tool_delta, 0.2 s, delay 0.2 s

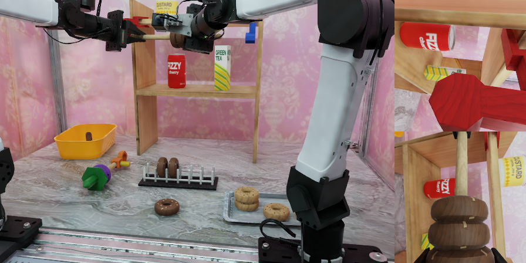R -14 -21 889, -28 19 94, 10 -97 22, 55. L -157 -21 971, 74 16 65, 9 -99 15, 13. Camera 358, 0 25 97, 100 0 0

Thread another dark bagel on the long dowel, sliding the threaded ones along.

R533501533499501503488 L501500500500500500487
